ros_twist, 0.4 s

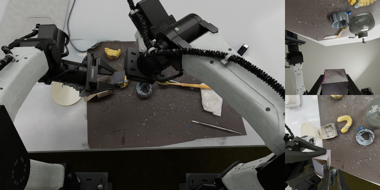R 268 40 172, 10 47 -88, 4 -88 -47, 12. L 268 85 145, 5 -87 -48, 99 -1 12, 35. Camera 3 6 698, 38 1 -93, 1 -100 -1

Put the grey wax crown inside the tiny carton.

right_twist: {linear: {x: -0.001, y: 0.007, z: 0.004}, angular: {x: -0.01, y: 0.00, z: 0.00}}
right_gripper: {position: 0.008}
left_twist: {linear: {x: 0.000, y: 0.000, z: 0.000}, angular: {x: 0.00, y: 0.00, z: 0.00}}
left_gripper: {position: 0.033}
